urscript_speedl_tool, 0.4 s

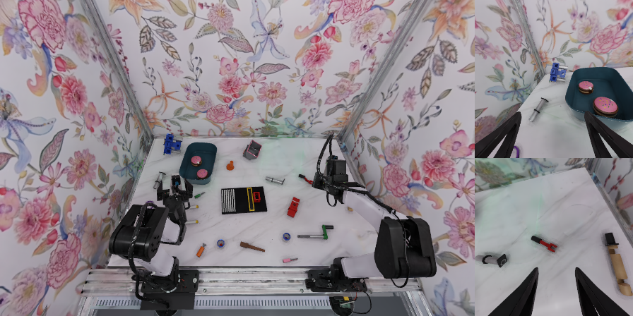R 386 766 499, 13 75 65, 97 5 -25, 53. L -266 748 472, -31 8 95, 93 24 29, 94. Camera 882, 1 77 63, 100 -1 0

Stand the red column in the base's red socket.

speedl(in_tool([-0.031, -0.056, -0.010, -0.03, -0.71, 0.15]), a=5) # right
rq_move(113) # right
speedl(in_tool([0.000, 0.000, 0.000, 0.00, 0.00, 0.00]), a=5) # left
rq_move(0) # left
